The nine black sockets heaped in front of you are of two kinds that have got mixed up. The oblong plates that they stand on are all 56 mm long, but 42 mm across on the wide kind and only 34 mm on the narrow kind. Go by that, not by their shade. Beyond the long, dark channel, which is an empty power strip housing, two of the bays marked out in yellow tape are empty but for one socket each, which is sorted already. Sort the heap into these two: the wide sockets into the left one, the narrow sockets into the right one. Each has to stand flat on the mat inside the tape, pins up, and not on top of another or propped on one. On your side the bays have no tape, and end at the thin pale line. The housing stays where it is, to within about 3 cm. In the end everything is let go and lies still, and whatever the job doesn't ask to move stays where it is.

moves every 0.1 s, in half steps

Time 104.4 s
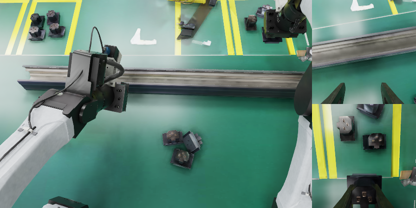C563 R578653386503594534600499494032 L467646339516579559597500474055

R520490534510492501490 L539508432496494502500
R517490532510492501490 L537510432498494502500
R515490531510492501490 L538510434500494502500
R515488529510494501490 L536510436500492502500
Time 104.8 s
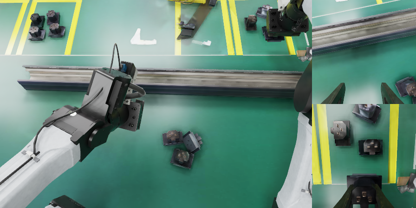C563 R581655389503594535600498496032 L476647328518580557595499470055

R513488527510494501490 L536510436498492502500
R513486525510494501490 L532510438500492502500
R510486523508494503490 L532514440500490502500
R510488521506494503490 L532518440500490504500
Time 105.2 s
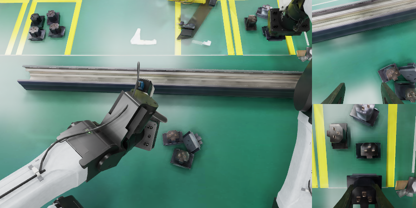C563 R582656391503593536600498496032 L485648317520582554594499467055

R508490517506496503490 L530520443498490504500
R508490515504496502490 L535512446502488502500
R508490515504496502490 L541504452504488500500
R508490517506496501490 L550492455506488495500
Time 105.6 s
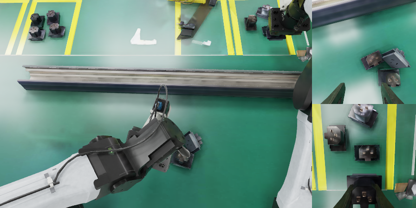C563 R583657392503593536600499496032 L493651305520583552593500464055

R507490513506496501490 L534484478508486495500
R510488515506496501490 L540482478509486493500
R510490515506496501490 L543488472509488493500
R510490517506496501490 L547496465508492495500
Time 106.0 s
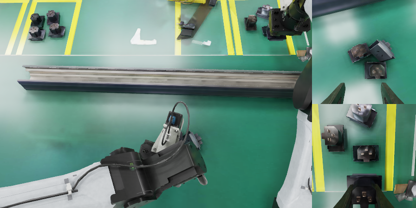C563 R584658392503593536600499496032 L500653298520583552593499464055

R508490517506496501490 L540494474508490495500
R505486514506496501490 L535492484507490493500
R503482510506496501490 L531492493507492493500
R503480508506496501490 L530494497509492493500
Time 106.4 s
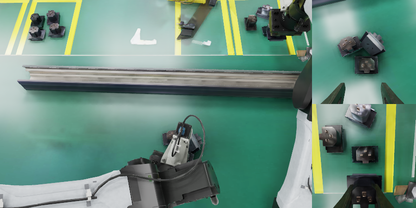C563 R584658392503593536600499496032 L504655294519584551594499466055

R503480506506496501490 L530492501509494493500
R503480506506496499490 L524486504509494493500
R503482506506496499490 L515486507508496495500
R503482506506496501490 L509488507508496497500
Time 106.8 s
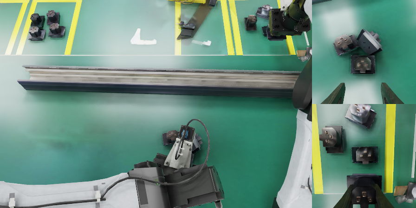C563 R584658393503593536600498496032 L505656293519583552594499466055

R502482504504496502490 L503492510508496499500
R502482504 L499496510506498501500
R502480504504496502490 L499496508506498501500
R502480504504496502490 L499496508506498501500
R503480506504496500490 L501496506506498501500
R503480506506496499490 L501496506506498501500
R503480506506496499490 L501496506506498501500
R503480506506496501490 L501496508506498501500
R503480506504496502490 L501496508506498501500
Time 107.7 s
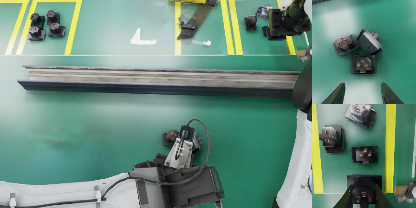C563 R584658392503593536600499496032 L505657293519584552594499467055

R503480506504496500490 L501494508506498499500
R503480506506496499490 L501494508506498499500
R503480508506496499490 L501494506506498499500
R503480508506496499490 L501494506506498499500
R503480506506496501490 L501494508506498499500
R503480506506496499490 L501494508506498499500
R503480506506496499490 L501494506506498499500
R504504504500496502490 L501508514506498501500
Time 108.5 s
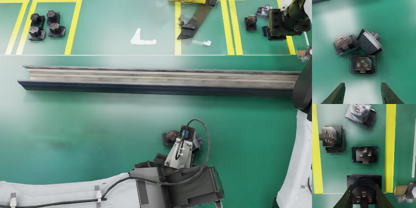C563 R584658392503593536600499496032 L506656293519583552594499467055

R508526499496496504490 L502524524506498501500
R508544497492496505490 L501540530506500503500
R508556495490496505490 L489554535505500510500
R504552496490496505490 L487550529503502512500
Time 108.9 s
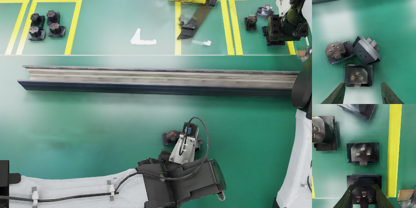C563 R585665391502595531600499496032 L509661298521581554595497468055

R500538498494496505490 L486544523503502512500
R500522500496496504490 L489534513501502508500
R500520500 L487528509501502508500
R500506504500496502515 L488516505499502506460
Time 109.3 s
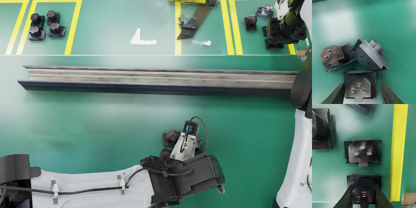C563 R585667391502595530600500496032 L509665300520581555594499467045

R499490506504496502515 L492508503498502504460
R499492506502496502513 L494506501498502504466
R499492506 L494506501500500504469
R501490506 L494506501500500502469
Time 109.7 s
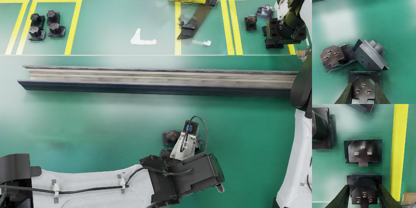C563 R585667391502595530600500496046 L509665300520582554594499466032

R501490508 L492506501500500502469
R499454512512496501500 L500482504502500498490
R500418518520496498500 L511460507503500494490
R500404518522496498500 L511440507503500494490
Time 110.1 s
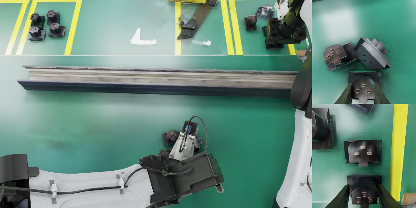C563 R585667391502595530600499496046 L508664300519582554594500466032

R500392516524496498500 L515422509505500489490
R500380516526496497500 L517406508505500487490
R499378514526496497500 L513402509505500489490
R499388510524496498500 L513410509503500492490
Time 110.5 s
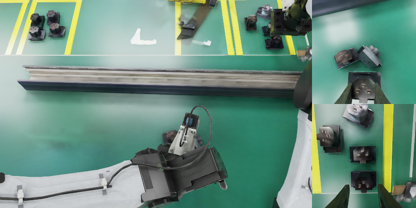C563 R585657392503593537600498496046 L508653300520582554594500466032

R499396510522496498500 L513420509503500492490
R499426508516496498500 L509452507503500494490
R499450506512496499500 L507474505
R499462506508496501500 L502488504502500498490
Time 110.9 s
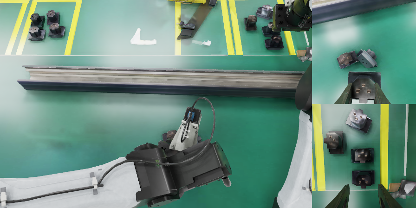C563 R585654393504592539600498495046 L509648300520582554594499466032

R498468504508496501500 L500492504
R499474506506496501500 L498494504502500500490
R498480504504496502500 L498498502
R499486506 L496500502500500502490
R501490506 L494504503
R500490504 L496502502
R498490504 L494502503
R498490502 L494502503
R498488502 L494502503
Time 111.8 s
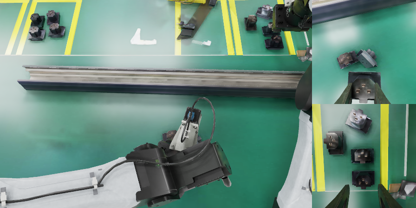C563 R585654393504592539600498495046 L509648300521582554594499466032

R498488502 L494502503
R498488502 L494502503
R498486504 L496502502
R498486504 L496502500
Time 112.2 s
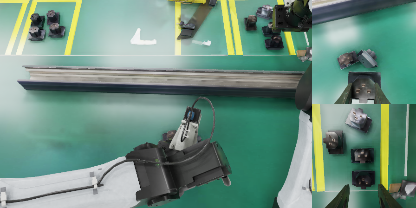C563 R585654393504592539600498496046 L508648300520582554594499466032

R498486504 L496502500
R500486504 L496502500
R498486504 L496502500
R498486504 L496502500
R498486504 L496502500
R498486504
R498486504
R498486504
R500486504
R502486502
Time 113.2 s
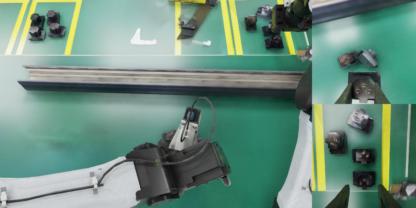C563 R585654393503592540600499497046 L508648300520582554594499466032

R502486502
R504486502
R486462497506494499500 L485492508
R469438491510486499500 L472484517
R465434489512486499500 L474482517
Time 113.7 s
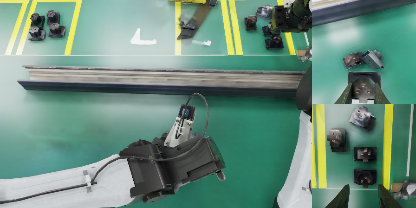C563 R584653392501592539600499499046 L505647302518582555595500468032

R460430482512484499500 L468480525500500498490
R451438473510480499500 L455484535
R440454462506476499500 L446484544500500500490
R434462460504474500500 L448484545
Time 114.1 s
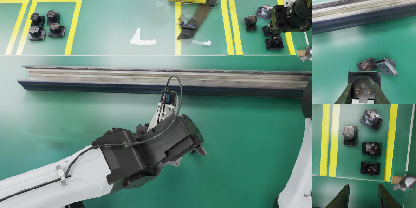C563 R580648386498591542600499507046 L496644310516581556596500472032

R434466458504472498500 L448488545502506500490
R436466460506470497500 L448490545502506500490
R437468458504470498500 L450490545500508500490
R437468458504468498500 L452490547500508500490
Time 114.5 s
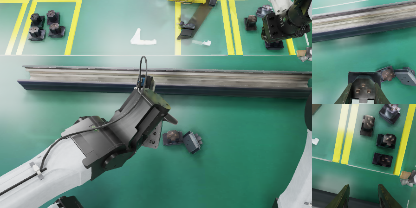C563 R572646379494591540598498519046 L484643319513581557597501476032

R437470458506468499500 L457486549502508500490
R437472458506466499500 L459480550504508498490
R451474471506474499500 L481482534504510498490
R453476473504474500500 L484478540506510495490
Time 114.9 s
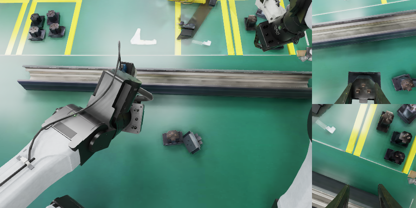C563 R566645373489591539595498532046 L475642326511581557597502478032

R449480469504472500500 L479474554506508495490
R455482472504476500500 L485474548506506495490
R450480465504474500500 L483474552506508495490
R446480459502470500500 L476468561510508495490
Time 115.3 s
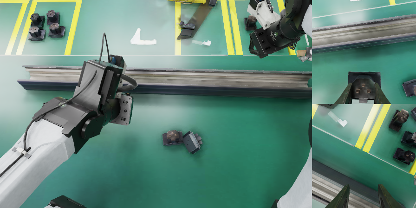C563 R561645368485592537591498542046 L467643332510582557598503480032

R455480468502476500500 L483466552510506495490
R450480467502472500500 L481470552508508495490
R450486459502470500500 L474470561510506495490
R456488464502476500500 L483470554510506495490
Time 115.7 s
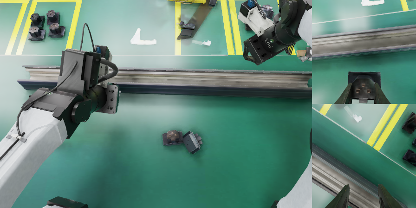C563 R556644363481592535585498553046 L459643338507582557598504482032

R452484463502472500500 L481470554510506497490
R448484459502470500500 L472468563510506495490
R441488450500464500500 L455470577510502497490
R438488448500462500500 L451472577510504497490
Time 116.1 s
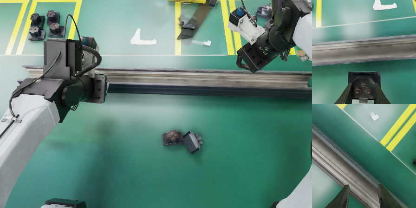C563 R550644357477592531577497564046 L450643345505582557599504485032

R440488448502460502506 L453474577510506497490
R440490448502460502506 L453472577512506497490
R440490446502460502505 L454474579512506497490
R438490446500460500500 L452474579512504497490
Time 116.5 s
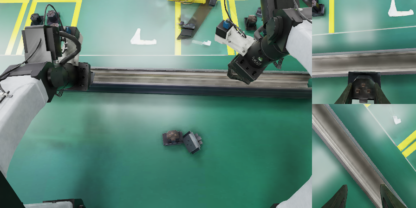C563 R543644349472592527564497577053 L439644354504582557599504488032

R440492444500462500500 L450476581510504499490
R440494446502462500500 L450478581512504499490
R442494444500462502500 L448478582512504499490
R444494445500462502500 L446480580510502499490
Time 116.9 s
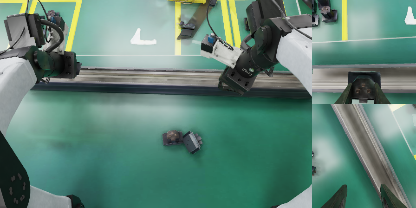C563 R536645342469593521549497587053 L428645363501581558599505490032

R444496445500462502500 L446482578510502497490
R444498443500464502500 L447486576508502497490
R444498443500464502500 L445490574508502497490
R444498443500464502500 L445490576508502497490
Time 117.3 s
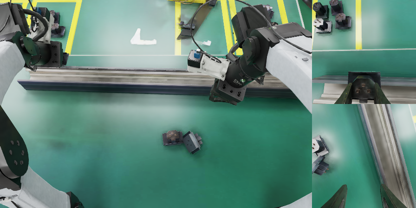C563 R529646335466593515534497594053 L417646373499581558600506494032

R446498443498466500500 L445492574508502497490
R446500441498466500500 L445494576508502499490
R446500445500468502500 L443496576508502499490
R446500447502468502500 L443498574508502497490
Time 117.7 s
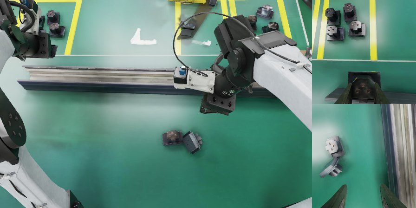C563 R521647327465593508518498598053 L406648382497581558600506496032

R447502449500470502500 L443500574508502497490
R447502449500472504500 L443500574508502497490
R449506449500474502500 L443502574508502497490
R451506449500474502500 L443506572508502499490
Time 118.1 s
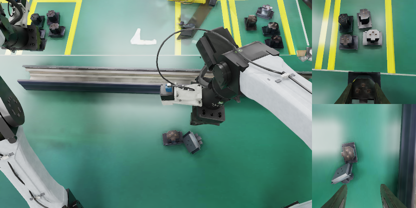C563 R514649320464593503504499600053 L395650391496581558600506499032

R464500463500482502500 L465500554508504499490
R471502467500486502500 L471504549508504497490
R471504469502490502500 L473502551508506497490
R471508467500490500500 L469504553510504497490
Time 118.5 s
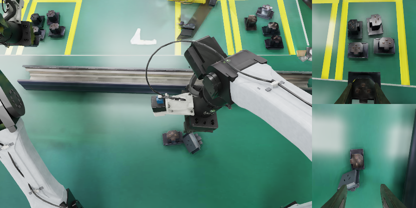C563 R510651316464593500496498600053 L389652397495581559600507499032

R479504474500494500500 L480506538508504497490
R484508481498496498500 L487506533506504497490
R486514481496496498500 L491502533506506497490
R486520481496496496500 L489500535508506497490
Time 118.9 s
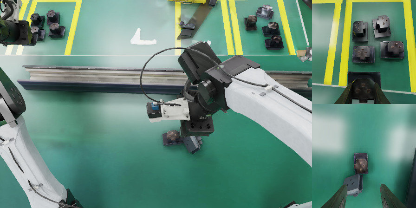C563 R507652314464593499493498600053 L385654400494581559600507500032

R488524481494496497500 L491504531508504497490
R490526483493496495500 L491504527506504495490
R492526483491496495500 L495504527506504495490
R497520488493500495500 L500496522508504497490
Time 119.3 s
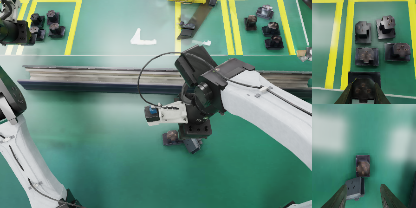C563 R507654313464593498491499600053 L383656401495581559600507500032

R500512496 L508492515508504497490
R500508498 L510490515508504497490
R500508498 L509492513506504497490
R500506498 L509494513506504497490
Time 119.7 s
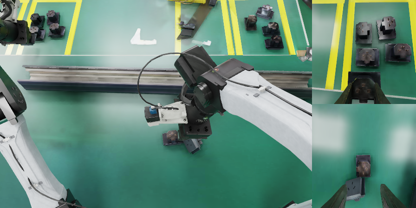C563 R507654313465594497491499600053 L383656401494580559600507500032

R500506498 L509492513506504497490
R500506498 L509492513506504497490
R500506498 L509492513506504497490
R500506498 L509492513506504497490
R500506498 L509492513506504497490
R500504498 L509492513506504497490
L507494511504504498490
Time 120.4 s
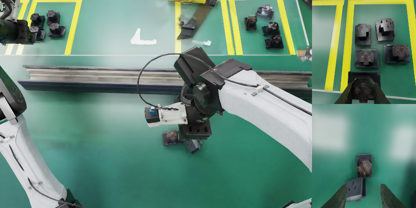C563 R507655313466594496491501600053 L384655402496580560600506499032

L507496507
L505496508
L503496508
R496498502 L503496508
R496498502 L503496508
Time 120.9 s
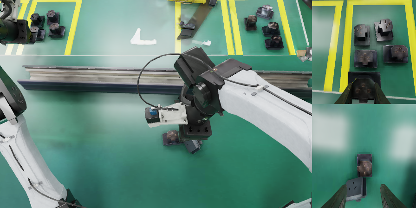C563 R507655313466594496491501600053 L384655402496580560600506499031

R496496502 L503496508
R496496502 L503496508
R496496502 L503496508
R494496503 L503496508
R494496503 L503496508
R496496502 L503496508
R484510500 L497512510500500498490
R473524495 L491528513498498498490
R469542493502498500500 L493548509493496495490
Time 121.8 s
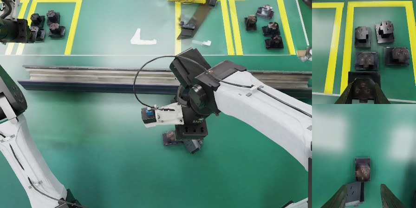C563 R504657314465594498490499600053 L383656403496579561600506499031

R479556488 L496566500489496493490
R490558483494500497500 L498562498489496493490
R496552482494500497500 L498550498491496495490
R496536484 L496532500496496496490
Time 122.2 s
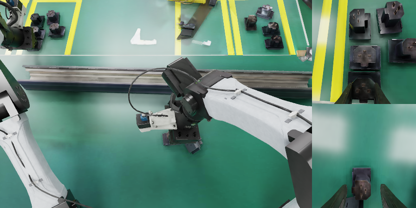C563 R501663314465594497490499599053 L384665402498582557600503498031

R499528486 L496522500
R505518489496502498460 L502514498498498498515
R512512495496502498460 L508506495498500498515
R512510495498502498468 L507508493498500498513
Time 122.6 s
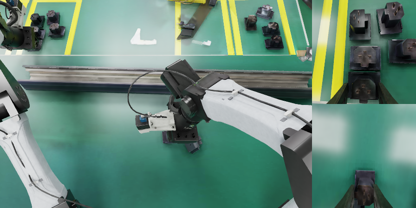C563 R500664313465594497490499599029 L384665403498582557600503498045

R509512493498502498472 L508508495
R509512493498500498472 L506508495
R509512493498502498472 L506504495
R498484498502500502490 L504470500504500502500
R484456506509500505490 L502438502508500503500
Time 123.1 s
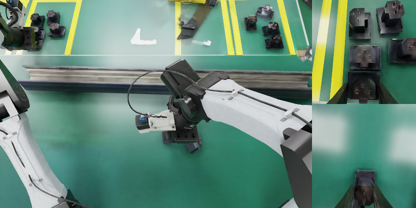C563 R501664313466594497490500599029 L384665402498582557600503498045

R481436506509500505490 L502424502513500505500
R475420509511500507490 L502408504515500507500
R477402510513500509490 L502396504517500506500
R483396508511500509490 L502398502517500506500
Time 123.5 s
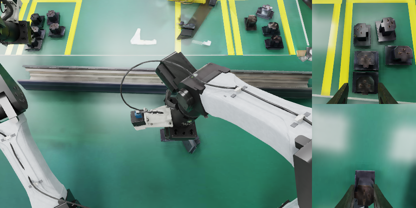C563 R499656313467594496490501599029 L383656403496579561600506499045

R489406511511500509490 L504412500515500507500
R491418513511500509490 L504422500513500505500
R497450506507500507490 L504452498506500503500
R500474504504500504490 L504478498
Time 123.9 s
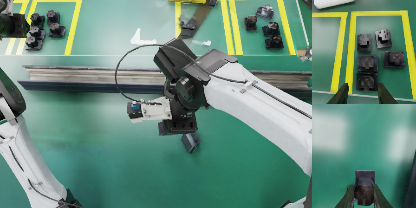C563 R499648313466594497490500599029 L383650404495577564600508499045

R502488502 L504490498500500500500
R502490502502502504490 L506496495
R504496502502502502490 L504502498498500498500
R504500502500502502490 L506508495
R506504499500502500490 L506514497
R506506499 L504516498
R506506499 L506516495
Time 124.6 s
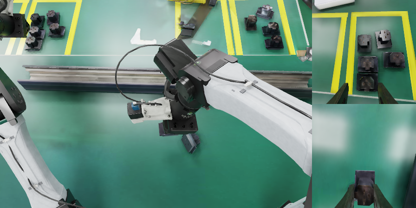C563 R499648313466594497490500599029 L383650404495576564600508499045

R506506497 L505516493496500496500
R506506497 L505514493496500496500
R506506497 L506512495
R506506499 L506512495
R506506499 L506512495
